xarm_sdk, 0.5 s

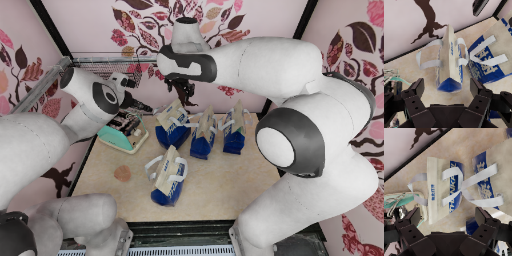R 507 2 375, 11 16 -98, -52 -83 -19, 85. L 444 158 356, 46 -41 -79, -54 -84 12, 72. Camera -133 -54 881, 65 -1 -76, -2 -100 -1
right.set_servo_cartesian([507.1, 1.5, 374.8, -168.9, -0.8, -32.4])
right.set_gripper_position(848)
left.set_servo_cartesian([444.0, 158.1, 356.3, 171.2, -37.3, -27.4])
left.set_gripper_position(716)

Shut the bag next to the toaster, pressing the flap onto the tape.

right.set_servo_cartesian([497.6, 1.2, 373.2, -168.0, -0.1, -32.5])
right.set_gripper_position(850)
left.set_servo_cartesian([420.2, 188.4, 366.4, 171.5, -36.3, -27.3])
